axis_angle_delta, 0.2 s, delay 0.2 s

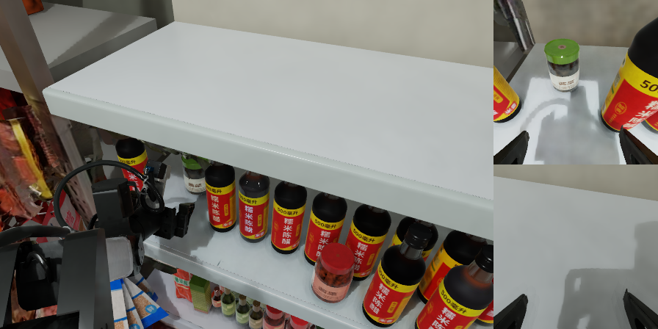R 274 -275 419, 85 -1 -52, 0 -100 1, 92. L 340 280 111, 90 -17 -39, -18 -98 0, 87. Camera -132 39 638, 76 12 -64, 16 -99 0

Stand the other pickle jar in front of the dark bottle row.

right position: 0.0 0.0 0.0; rotation: -0.74 -0.62 0.27 0.1
left position: 5.1 2.0 -1.5; rotation: -0.17 0.70 -0.69 2.7; gripper: 8.7
